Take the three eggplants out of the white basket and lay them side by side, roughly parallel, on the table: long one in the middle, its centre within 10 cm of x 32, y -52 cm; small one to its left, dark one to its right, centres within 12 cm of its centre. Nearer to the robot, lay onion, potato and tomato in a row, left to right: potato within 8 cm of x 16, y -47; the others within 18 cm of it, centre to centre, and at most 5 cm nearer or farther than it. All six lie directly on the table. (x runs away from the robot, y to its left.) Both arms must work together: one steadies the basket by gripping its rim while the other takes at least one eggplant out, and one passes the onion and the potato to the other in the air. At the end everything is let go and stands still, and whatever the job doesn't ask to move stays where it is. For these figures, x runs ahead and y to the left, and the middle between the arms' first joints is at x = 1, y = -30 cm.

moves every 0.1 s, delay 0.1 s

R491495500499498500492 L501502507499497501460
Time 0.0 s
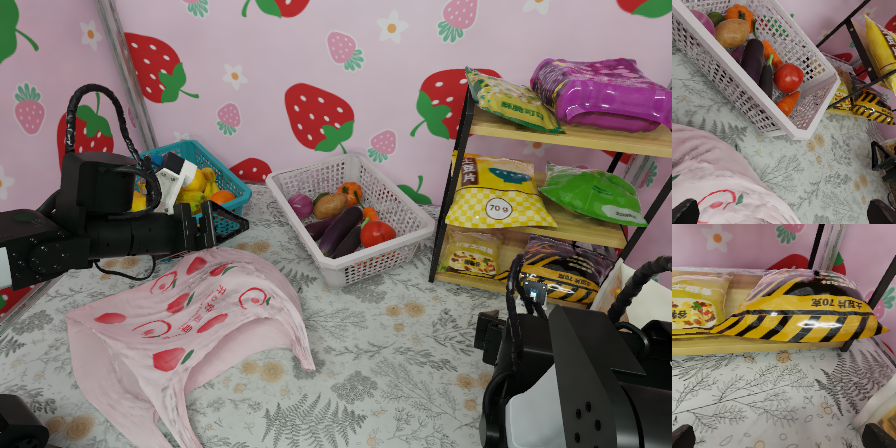C539 R578634354549527582587485453091 L459600371569545557571442460091

R483490499498497500492 L502505515497494503460
R471482498497495499500 L504508525495491504478
R467478495495495499500 L506504533495488505500
R466482493492496499500 L507498536496487504500
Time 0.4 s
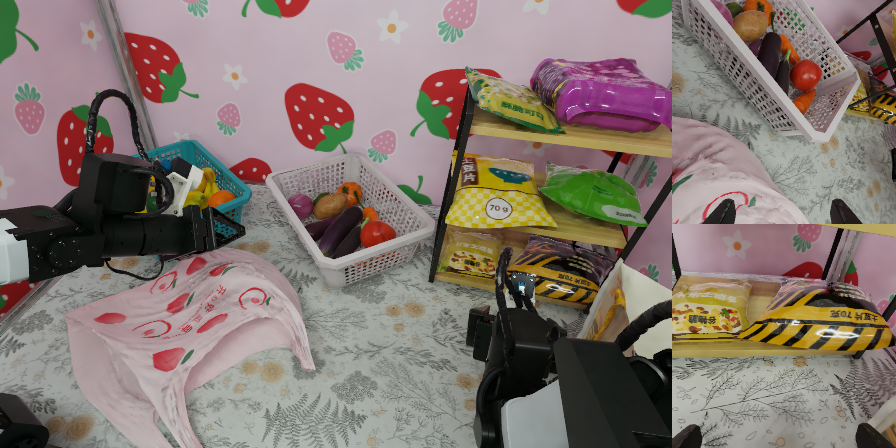C539 R571629354544527586590484459084 L459605375563552558576444468051

R468485492490497499500 L507497537496486504500
R468485494489497499500 L505500536496485505500
R469485493488497499500 L505503536495485505500
R481491494490500499500 L503501525497489504500
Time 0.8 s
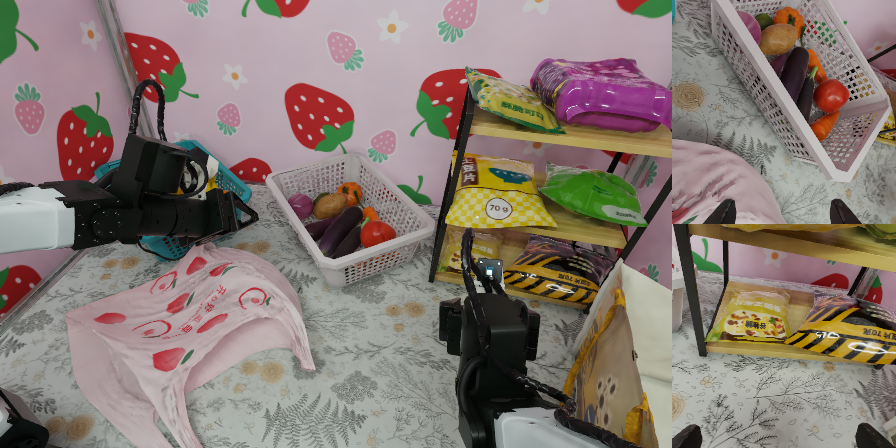C539 R557622353536531588593481469084 L462608387552559562582447481051

R481491494490500498500 L502501525496489504500
R477489495489499498500 L503501527496488504500
R468480497490497498500 L506502534495486505500
R479479498495499499500 L504503525496489504500
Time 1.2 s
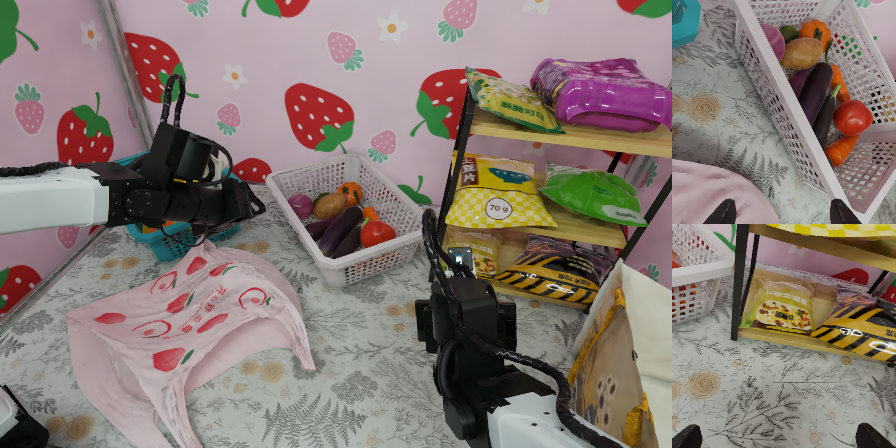C539 R547619352531539587594476477084 L463610395542564565586450493051

R481482498494500499500 L502506523495489505500
R478484498491499498500 L501506524494488506500
R469477502491497498500 L504506532494486506500
R477481502493498499500 L502506523495489505500
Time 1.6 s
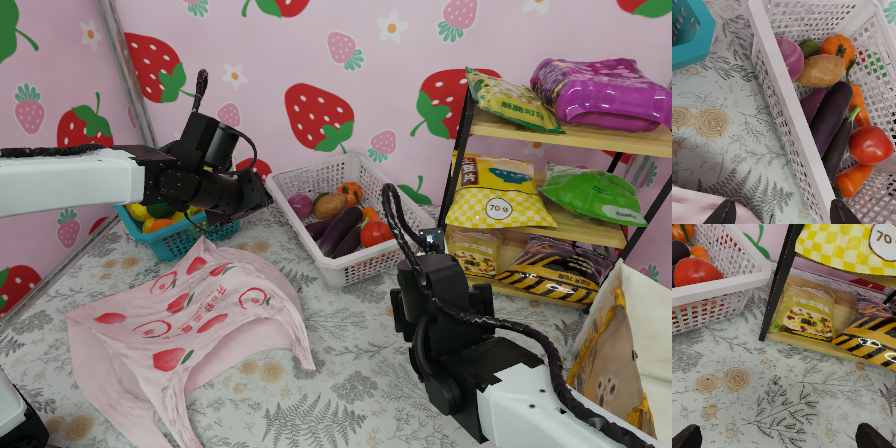C539 R538612353526544586595473485084 L465612404532569565589454505051

R480487503492499498500 L500509521494488506500
R478490505489498497500 L499509522493487507500
R470484511489496497500 L502508530493486507500
R477485508493497498500 L500509520494489506500
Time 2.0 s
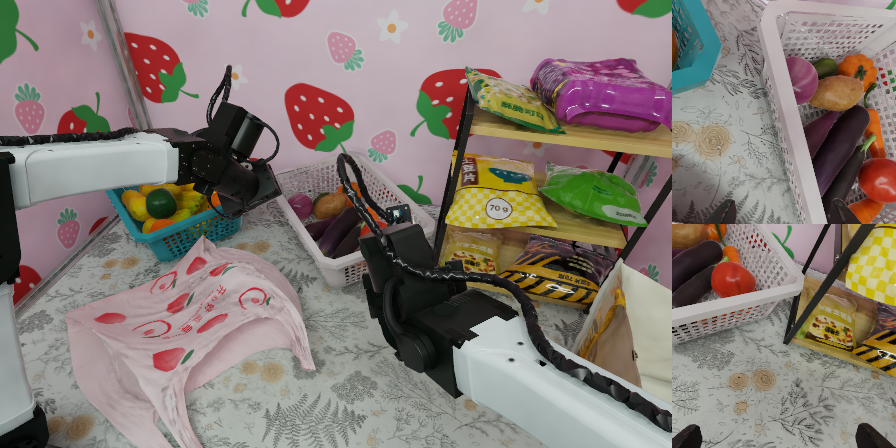C539 R528608356522551583595471493084 L467614413521573564589459518051

R481491513492497498500 L496513518493488508500
R481496519489496498500 L495513519492487508500
R474495529487493498500 L499511528492485508500
R480495520491494499500 L495512517493489508500
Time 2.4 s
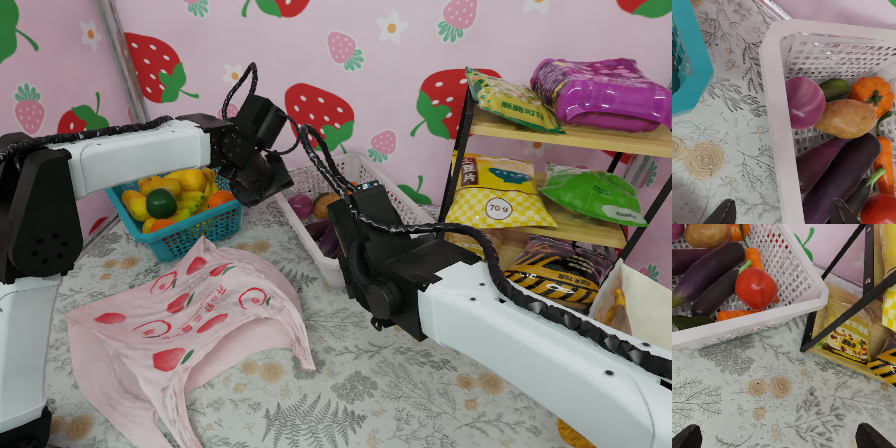C539 R520605362519558579595468500084 L469616422511577563588463529051

R488501521490493499500 L491514508492491508500
R494506526488492498500 L489513502492492508500
R494508538486490498500 L493507508494492507500
R495506528489492498500 L493508505495493506500
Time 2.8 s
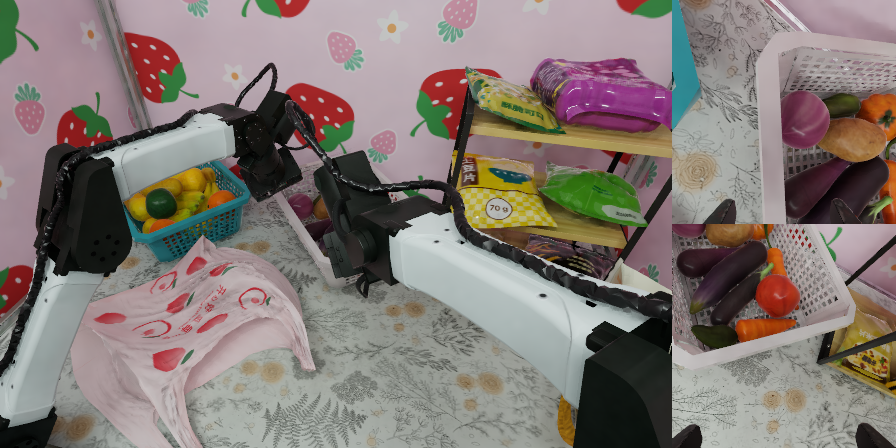C539 R515605371515566574594468509084 L471618427504580560587468537051

R498510525488490498500 L490510498495495506500
R501511526487489498500 L488510493495497506500
R504513535486488498500 L490506495497498504500
R508518536484488498500 L492504497498498504500
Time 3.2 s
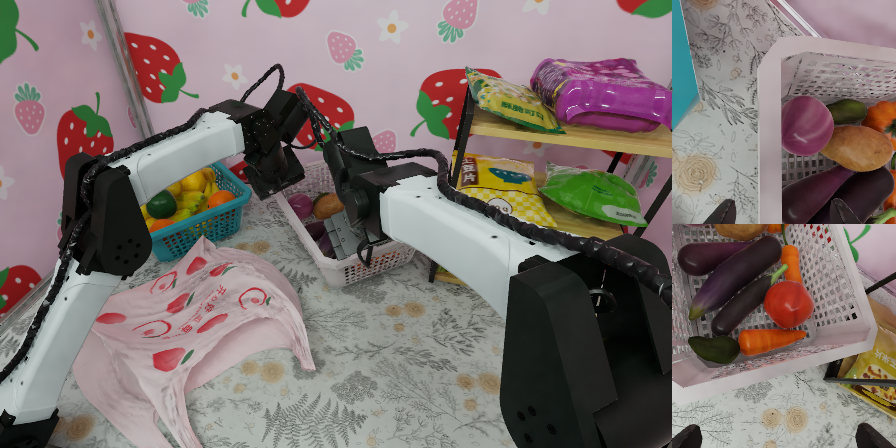C539 R516608382511573567593469519084 L470619428500582557587471541051

R508521532483486498500 L492504498498498503500
R508520527483486499500 L493503498499498503500
R508519522484487499500 L496502500
R507517516485488499500 L497502501
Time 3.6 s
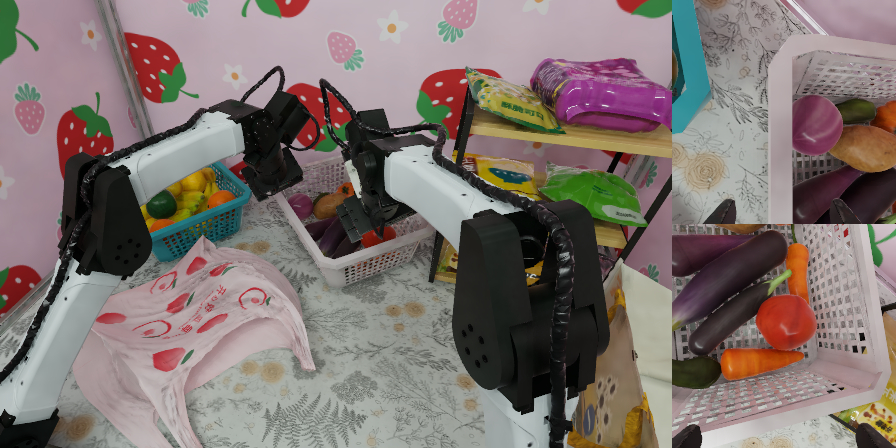C539 R519614395506582557590471532084 L469620428498583556587474542051

R506515511486489499500 L499502500
R505513507487491499500
R504512504488492499500
R503510499490494499500
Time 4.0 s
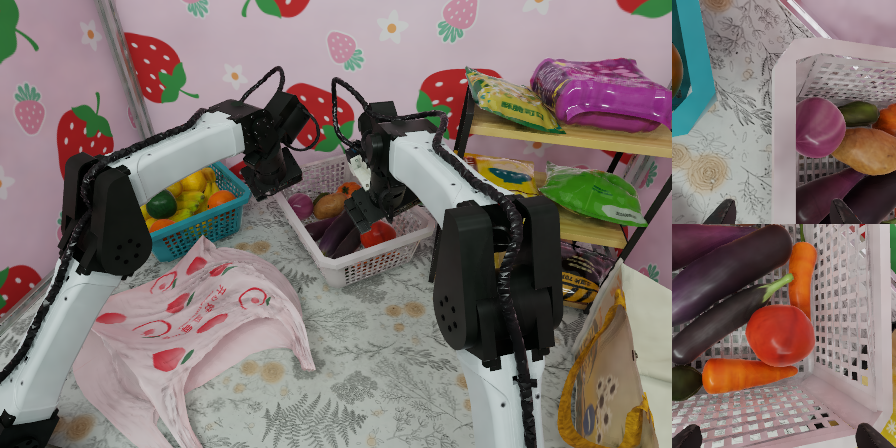C539 R522618402503587549587473541084 L469620428497582557587474543051

R503510497491495500500
R503508497491496500500
R503507501492496500500
R503508502492496500500
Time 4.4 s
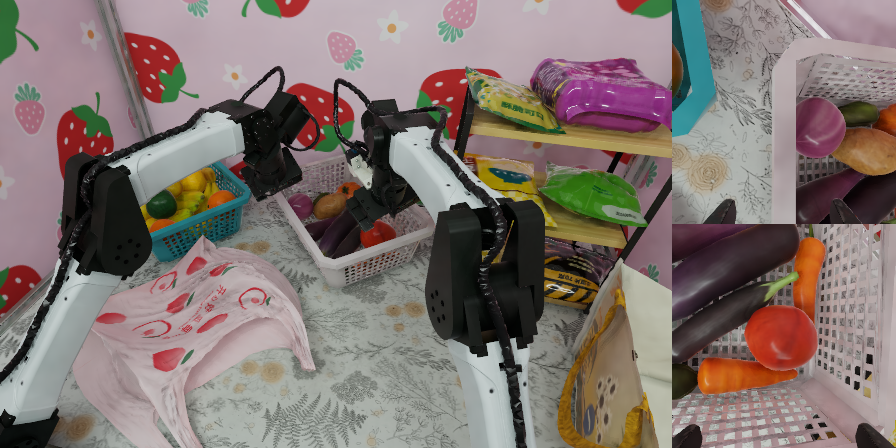C539 R522619405501589545585475546084 L469620428497582557587474543051

R503510499492496500500
R503510496492497500500
R503508493493498500500
R502506492494498500500
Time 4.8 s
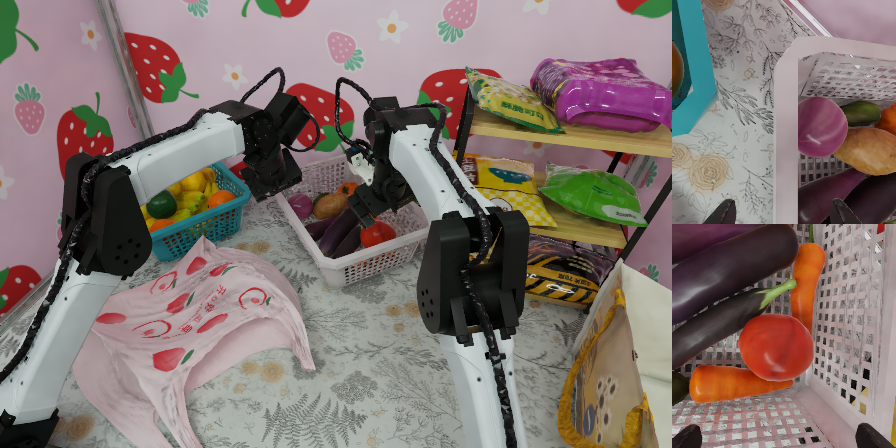C539 R523620407501591542584477549084 L468620427496583556587475543051

R501505492495499500500
R501504494496499500500
R501504495496499500500
R501504496497499500500
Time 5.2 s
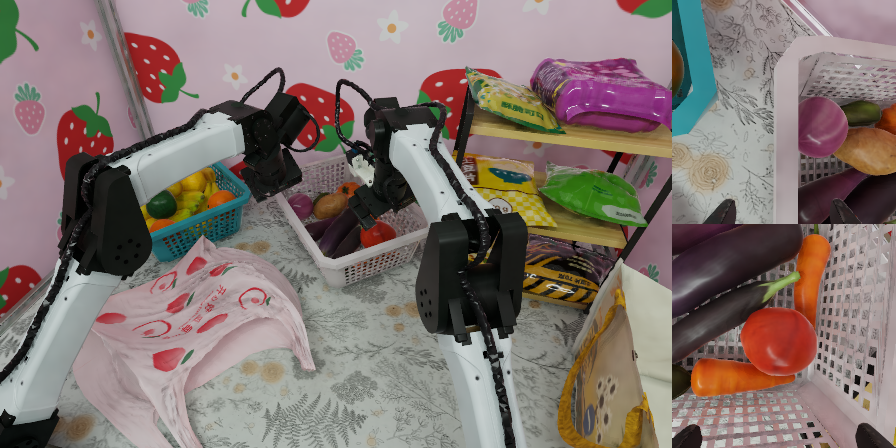C539 R523621406501592540584478550084 L468620427496583556587475543051

R501504497
R501502497
R501502498
R500502499
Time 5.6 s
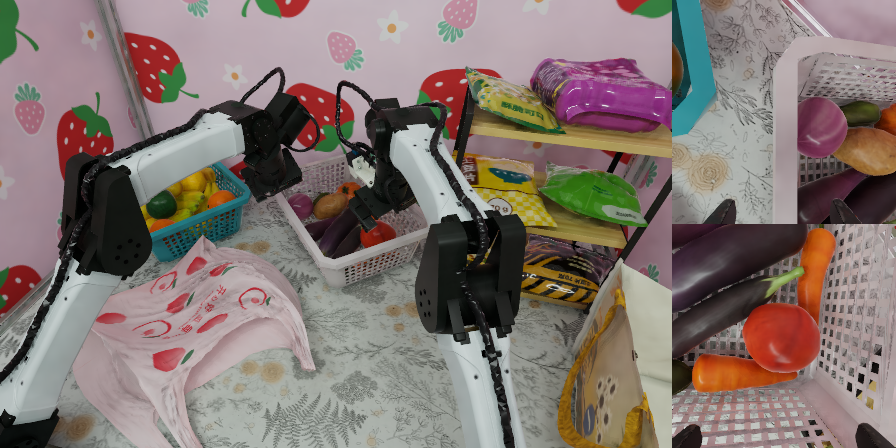C539 R523621405500592538583479551084 L468620428497582556587474543051

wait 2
R500508504500500501500 L498505504
R500514508 L497510508499500500500
R499525516502501502500 L496518515
R499534524503501503500 L495524520
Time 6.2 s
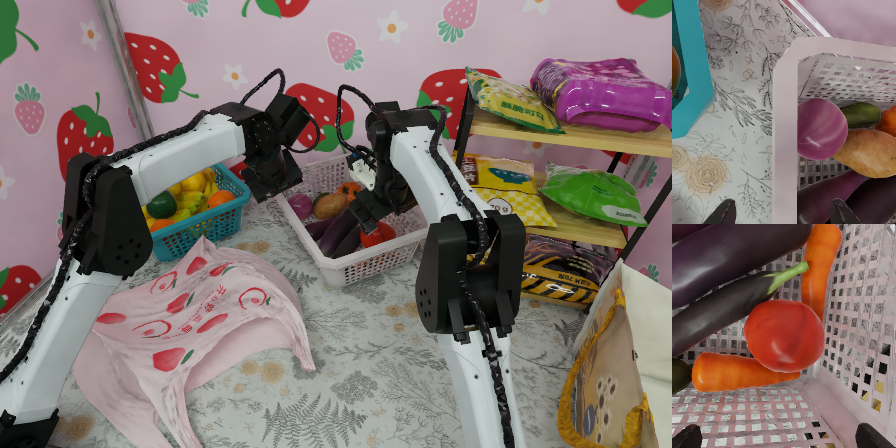C539 R524623405500593537583480551084 L468622428496583556587475543051

R498535524503501503500 L497519520
R497532525503500502500 L501508516501502497500
R497525522504500502500 L505497513502503496500
R497519519504500501500 L505494511503503496500
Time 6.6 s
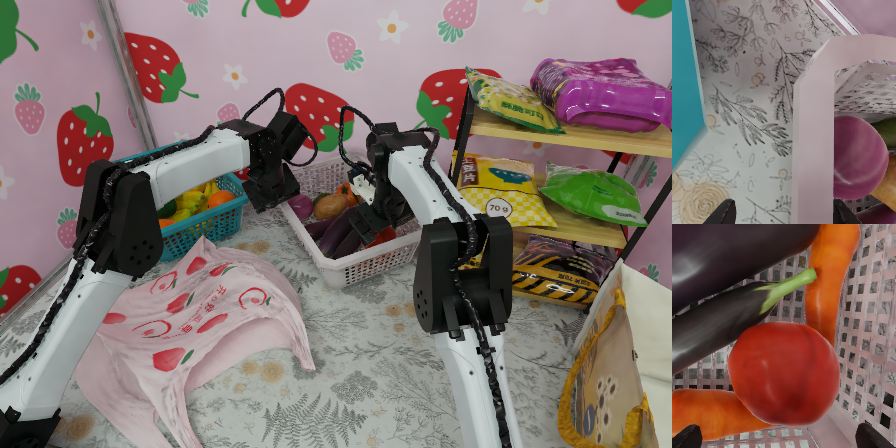C539 R523635411498593536584482551084 L466632433494584553586478546051

R499517515 L505494509502503497500
R499513514503500500500 L504496507501503498500
R499506514504500500500 L503498505
R499500514505500500500 L503497504
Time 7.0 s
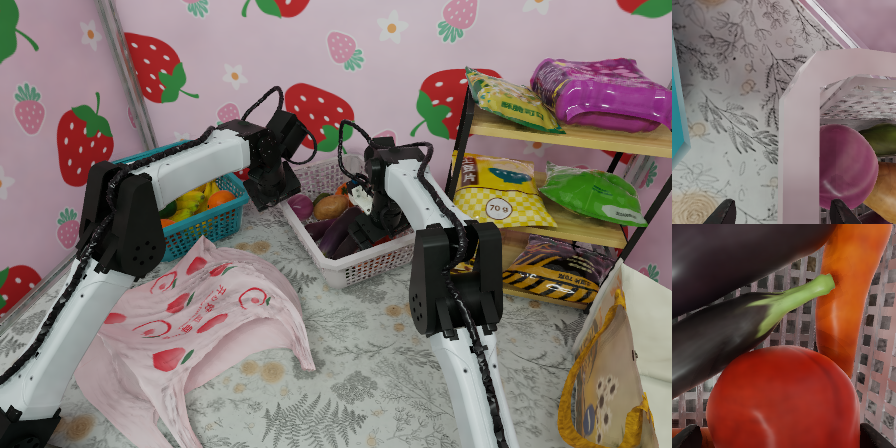C539 R523643413498594535584483551084 L466632435495584555586476545051

R499498514506500501500 L502494503
R499499514505500501500 L502493503
R499502513504500500500 L502493503
R499505512503500500500 L502493502
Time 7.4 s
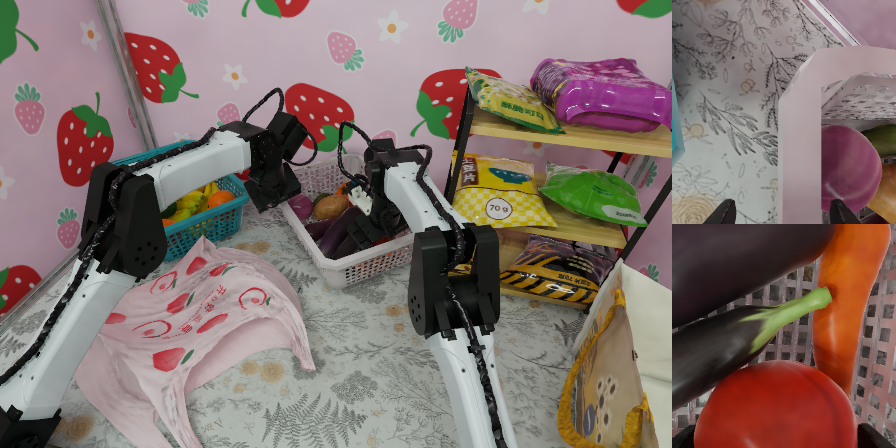C539 R523644415498593537584482551084 L466633435495584555586476544051

R499504507 L502494502
R500500504 L501497500
R500496503 L501497500
R500494504
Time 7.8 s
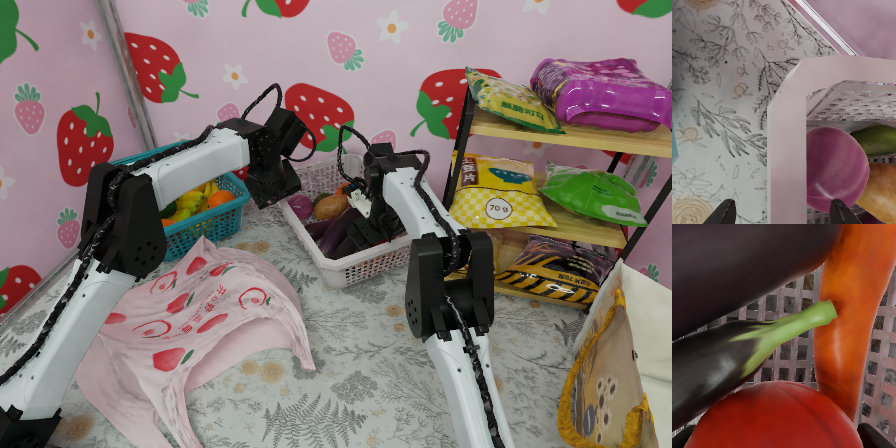C539 R523647416498593537584482551084 L467631436498583555587474543051

R499495504
R500495504 L499502499
R500494504 L499502499
R499495504
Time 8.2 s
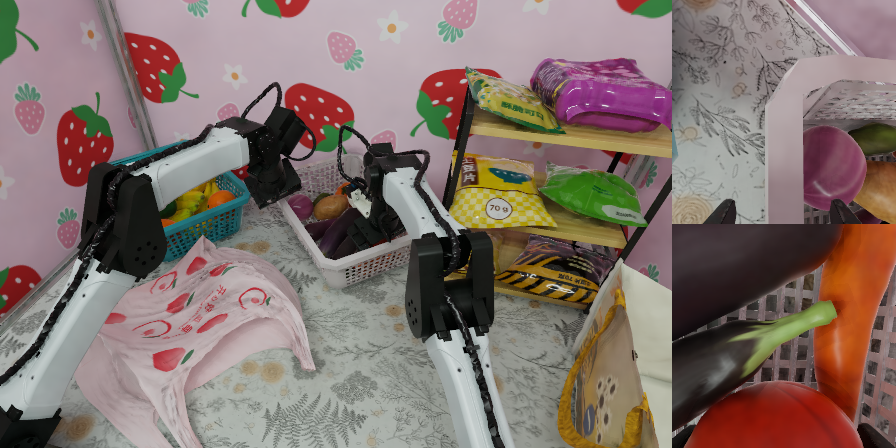C539 R523647416498593537584482551084 L467631436498583555587474542051

R500495504
R500496503
R500498502
R500498502
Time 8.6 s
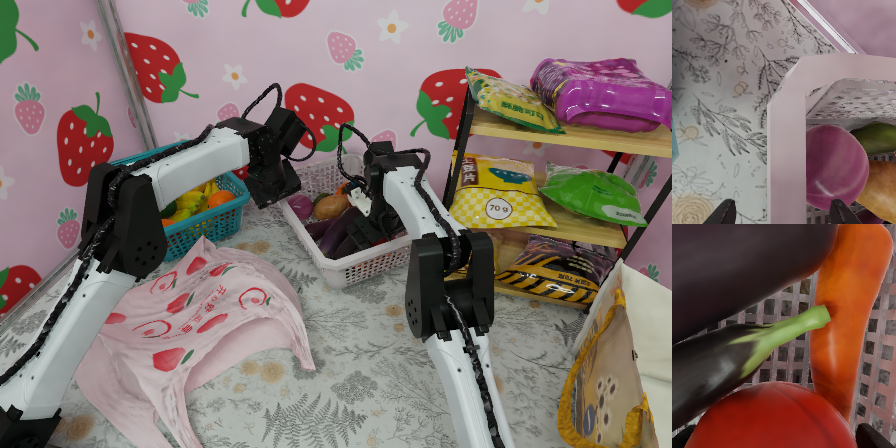C539 R523646417498592538584481551084 L467631436498584555587475542051

R500498502
hold
hold
R500504499
R500504498
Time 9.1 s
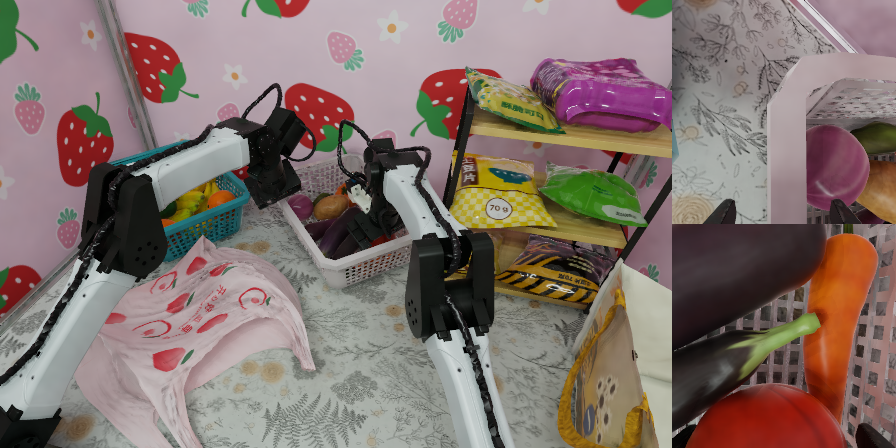C539 R523644418498592540584480550084 L467631436498584555587475542051

R500504498
R500504498
R500504498
R500503498
R500502498
R500502498
R500502499
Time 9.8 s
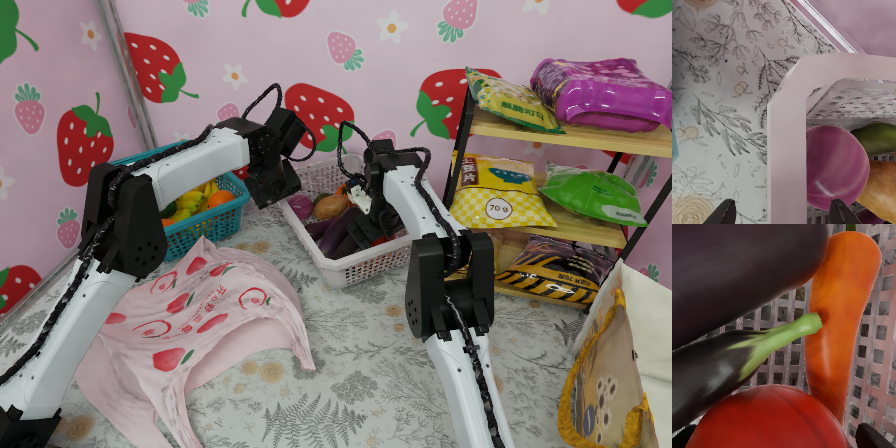C539 R523645417498592539584481551084 L467631436498584555587475542051

hold
R500497501
R500497501
R500497501501500500474 L500500500501499500462
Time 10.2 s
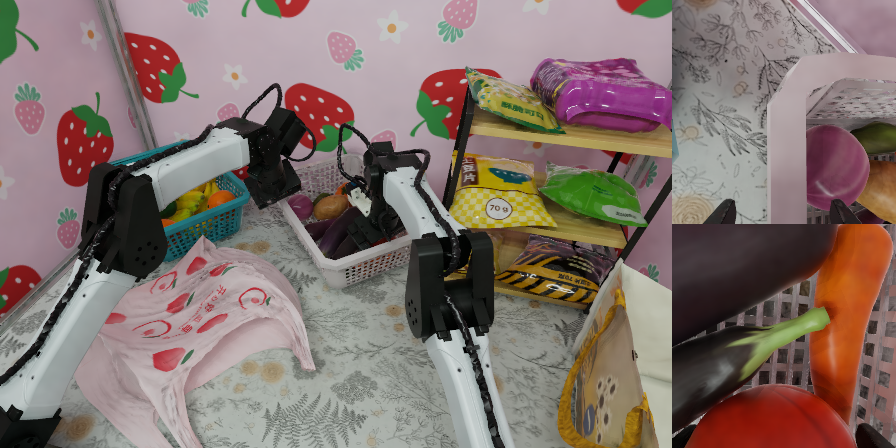C539 R523646417498592538584481551084 L467631436498584555587475542051

R500497501501500500474 L500500500501499500462
R500497501501500500484 L500500500501499500481
R500497500501500500486
R499495501501500501487
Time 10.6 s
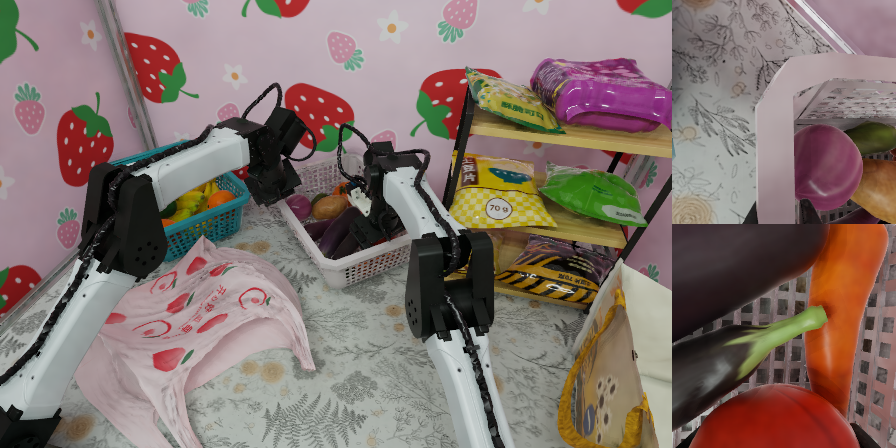C539 R523646417498592538584481551072 L467631436498583555587474542018

R500494500501500501487
R500493500 L499500499500500500506
R500493500
R500492500
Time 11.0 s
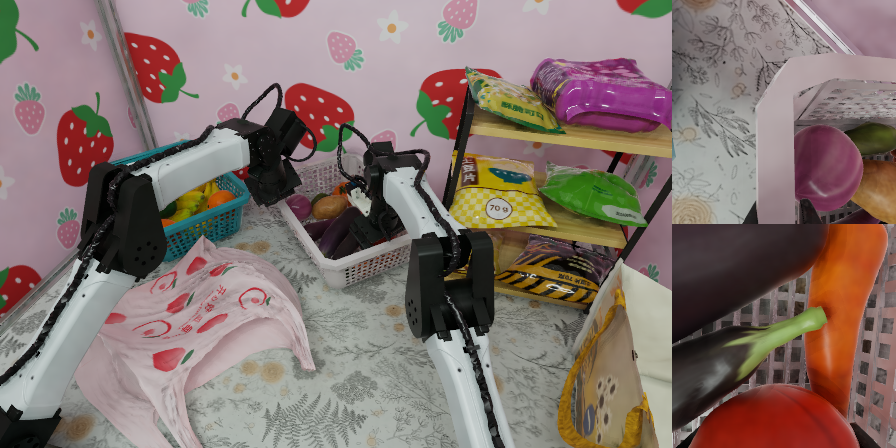C539 R523646417498592539584481551071 L467631436498583556587474542018

R500492500502501500490
R500482500504501500490
R500472500505500501490
R500457501508500501490
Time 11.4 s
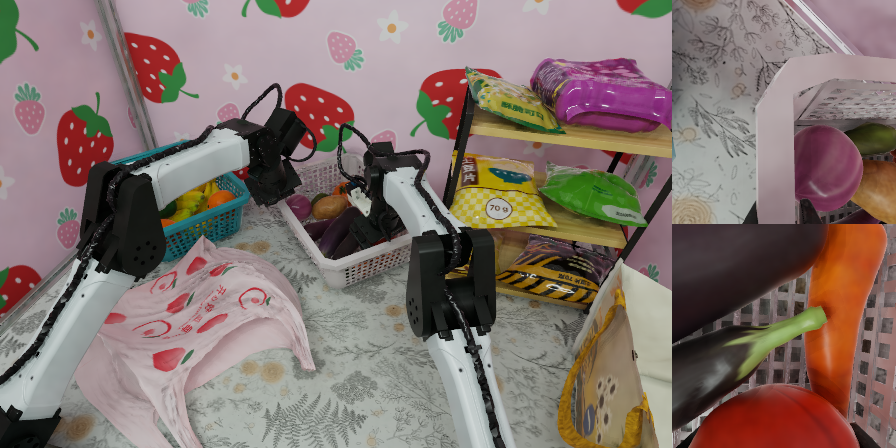C539 R523646417498592539584481551071 L467631436498583556587474542018

R500443502511500502490
R500433502513500502490
R500430497514500503490
R501434490513500502490
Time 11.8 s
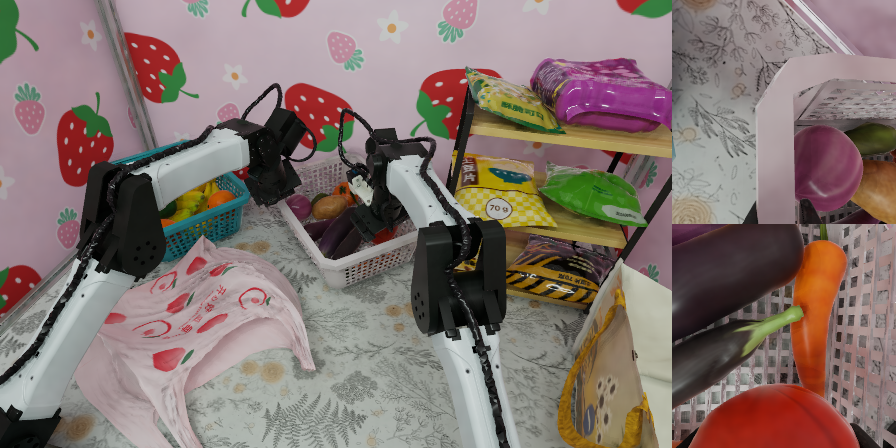C539 R523635416497590544584479549071 L467631436498583556587474542018

R503441483511501502490
R501454491510501502490
R498457488508501502490
R496461481505501501490
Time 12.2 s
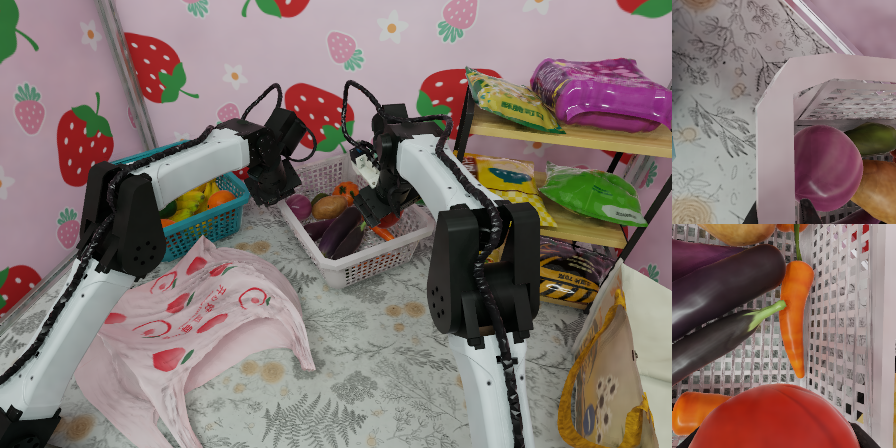C539 R524621411496586551585476548071 L467631436498583556587474542018

R495461471503501501490
R496464476503501501490
R494465471503501502490
R494470466501502502490
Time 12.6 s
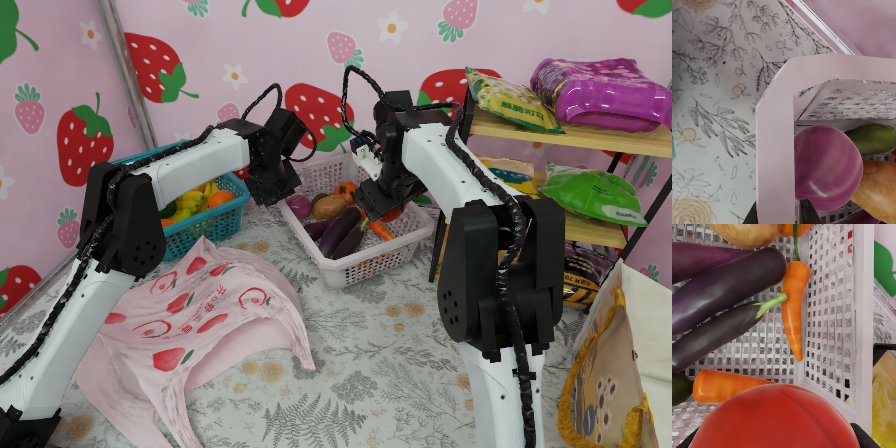C539 R523613405495585552584475548071 L467631436498583556587474542018

R495474457
R495476469501503501490
R498479466502503501490
R501485463501503501490
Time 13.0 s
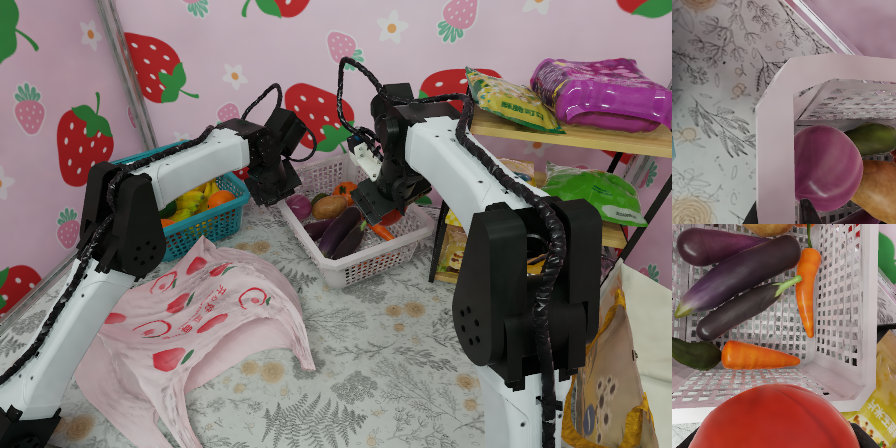C539 R521607395495586552585476548071 L467631436498583556587474542018

R503490454500503501490
R501486469502502502490
R501486471504502502490
R503492469503503502490
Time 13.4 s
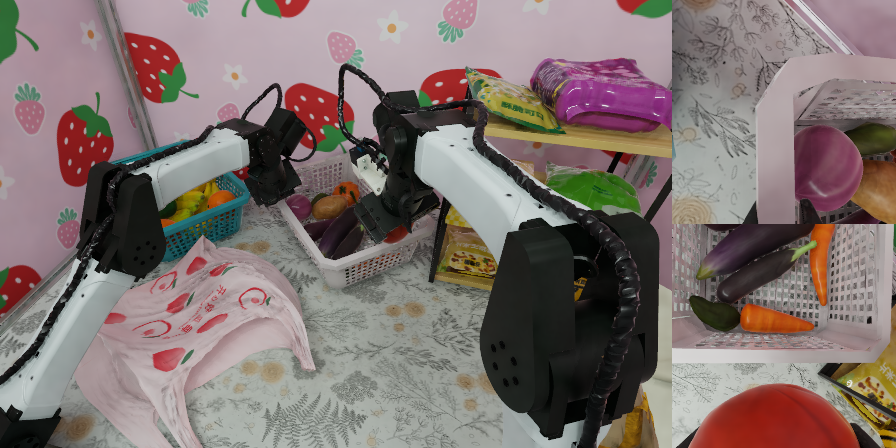C539 R523606382496587549585477548071 L467631436498583556587474542018

R505500458501503502490
R503495470502502502490
R505495473503502502490
R506499471503502502490
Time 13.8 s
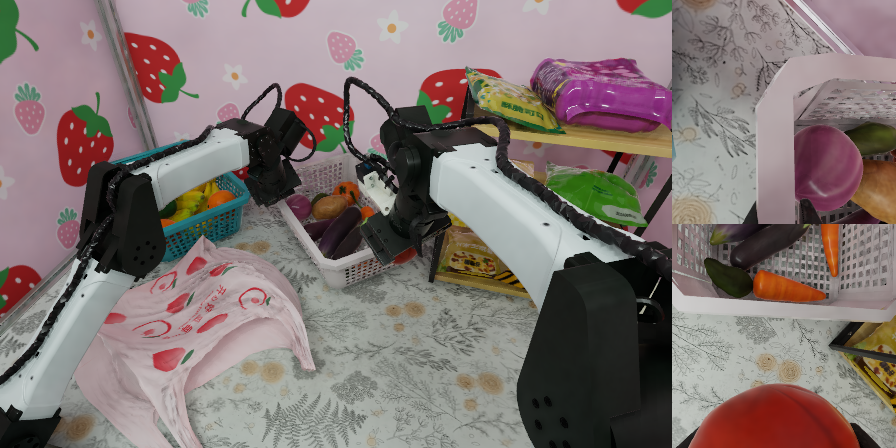C539 R524607370496588548585478547071 L467631436498583556587474542018

R509507461
R506502471501502502490
R506501475502502502490
R508506473502503502490
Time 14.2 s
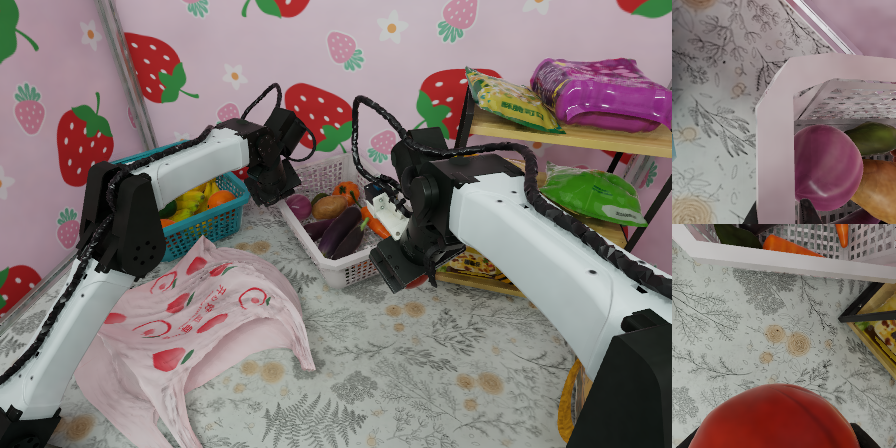C539 R527609360496588548585478547071 L467631436498583556587474542018

R511515462499503502490
R508508472500502502490
R508506475501502502490
R511511473500502502490
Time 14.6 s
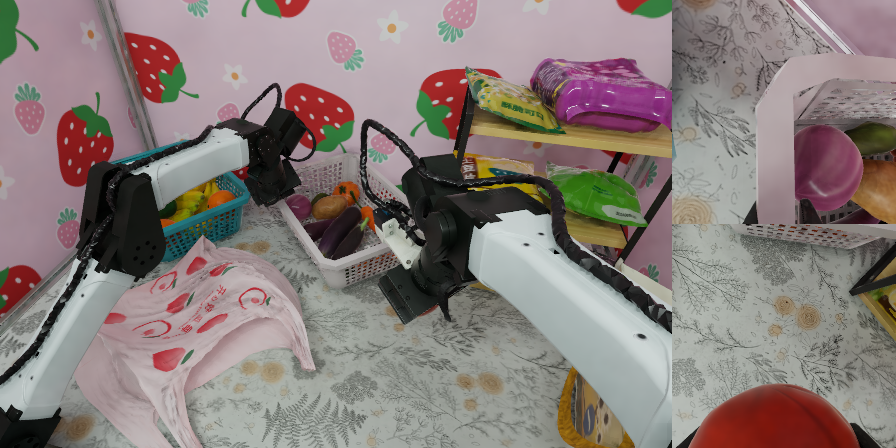C539 R530612349497588547586478547071 L467631436498583556587474542018

R515518464499502502490
R510511473
R508511475500501502490
R509515473
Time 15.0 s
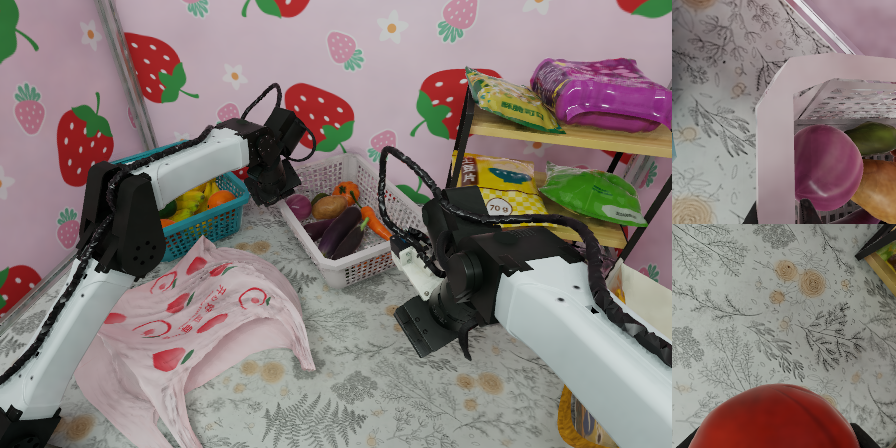C539 R534616340498589546587479544071 L467631436498583556587474542018

R512522465497500502490
R509516474
R508515475
R509520471497499502490
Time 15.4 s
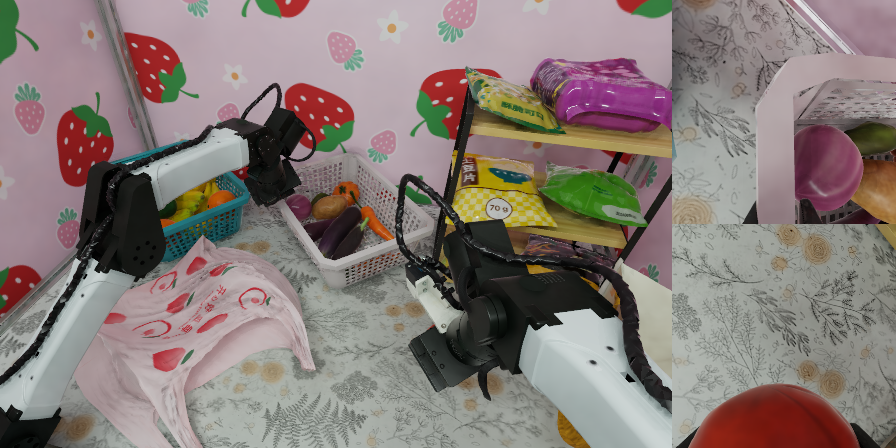C539 R538621331498589546588480543071 L467631436498583556587474542018

R512526463496499502490
R508519473496499502490
R507521473496498502490
R508524471495498502490
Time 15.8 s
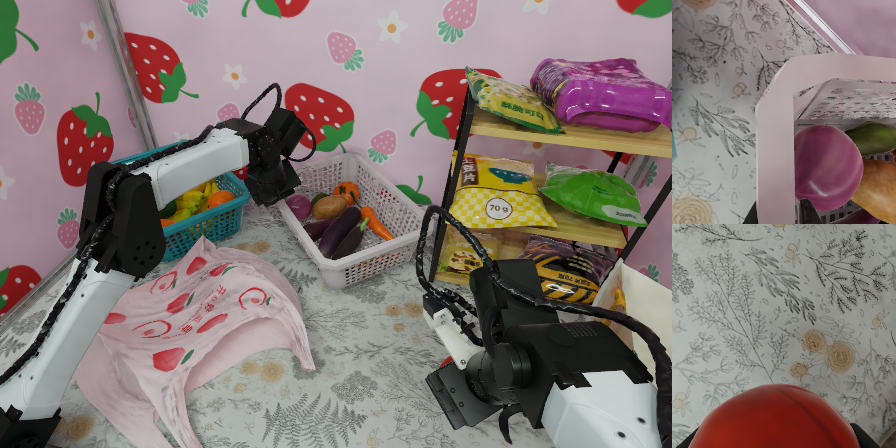C539 R543626322499589545589480542071 L467631436498583556587474542018

R511531464494498502490
R506522472496497502490
R503524477496496502490
R501526481496496502490
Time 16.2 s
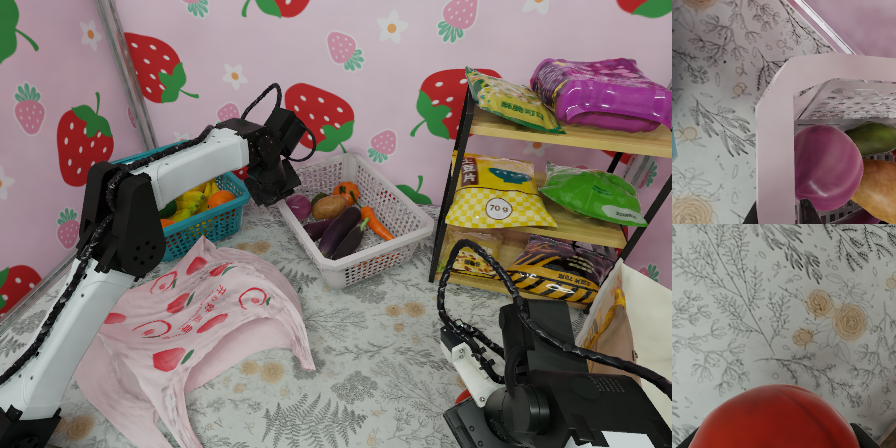C539 R547632314500590543589481541071 L467631436498583556587474542018

R502530480495497503490
R501524484497497502490
R500518490499497502490
R497512494500497502490
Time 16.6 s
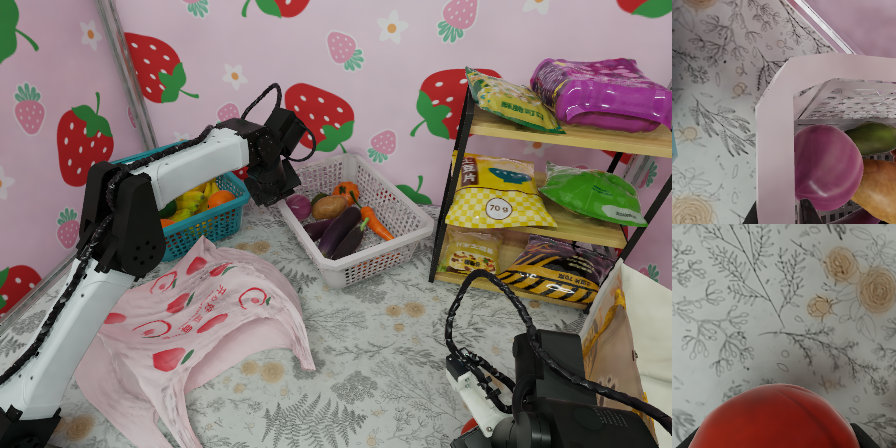C539 R550640308499592539589483542071 L467631436498583556587474542018

R497511497500497503490
R496511499500497503490
R496513500500498503490
R495513500500498502490
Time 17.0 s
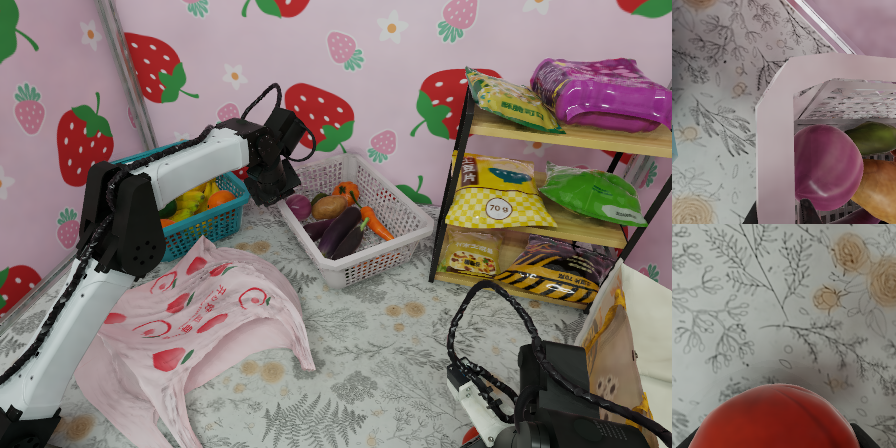C539 R550643307499592539589483543071 L467631436498583556587474542018

R495513500
R495513500
R496511499
R496507499
